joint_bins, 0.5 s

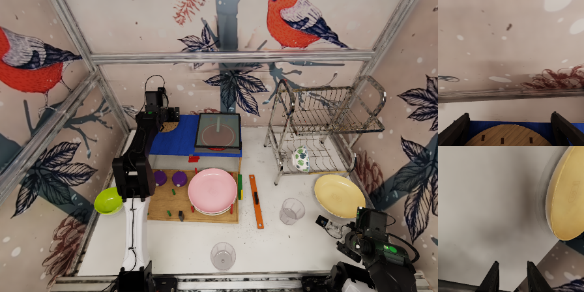R joints -19 32 21 -51 8 -73, 140 -378 66, 37 -28 -89, 70 -55 46, 27. L joints 0 146 141 -30 2 1, 685 307 175, 82 -2 -58, -3 -100 -1, 89. Camera -48 61 797, 64 0 -77, -1 -100 -1

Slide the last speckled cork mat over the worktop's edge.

128 128 128 128 128 128 80 129 116 125 92 129 129 253
